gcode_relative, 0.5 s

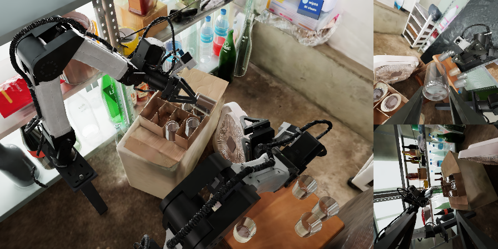R 389 -117 272, 33 87 -35, -10 -34 -94, 75. L 382 73 245, 38 -87 -30, -59 -48 65, 46. Camera -32 -327 960, 39 40 -83, 72 -69 0

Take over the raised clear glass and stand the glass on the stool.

T1 G91 G1 X4.4 Y30.6 Z0.6 A8.3 B-0.1 C2.3 S75.3
T2 G91 G1 X1.2 Y-10.2 Z5.7 A-5.8 B-2.2 C0.6 S0.0
